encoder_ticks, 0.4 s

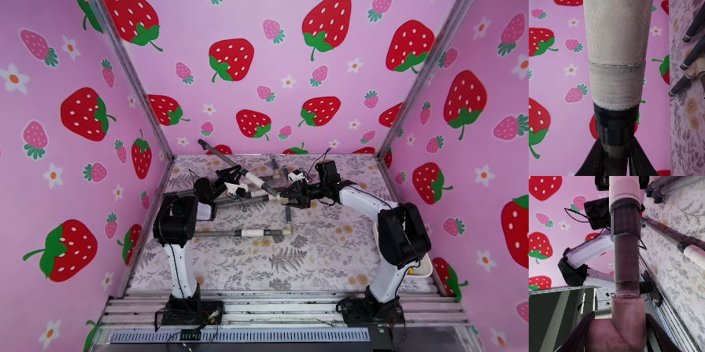R joints 20 103 71 -13 -78 50, 325 -17 216, -17 98 -13, -5 -14 -99, 45. L joints -4 119 54 74 40 78, 501 162 179, 72 -69 10, -1 -15 -99, 22. Camera -133 45 894, 64 1 -77, -1 -100 -2
2273,3222,2856,1903,1161,2623,45,2001,3397,2666,2890,2503,2934,22

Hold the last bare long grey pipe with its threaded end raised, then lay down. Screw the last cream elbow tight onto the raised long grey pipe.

2270,3217,2850,1909,1138,2631,0,2007,3398,2667,2909,2496,2933,0
